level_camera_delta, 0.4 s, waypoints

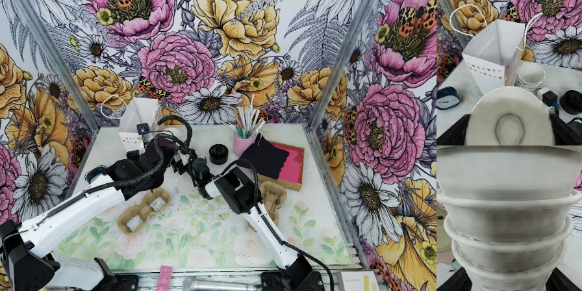R -191 829 650, -68 -3 73, 73 -1 68, 76. L -222 592 480, -27 44 86, 96 1 29, 86. Camera 896, 0 77 64, 100 0 0

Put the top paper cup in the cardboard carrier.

R500504501500500501498 L480526468499510498497
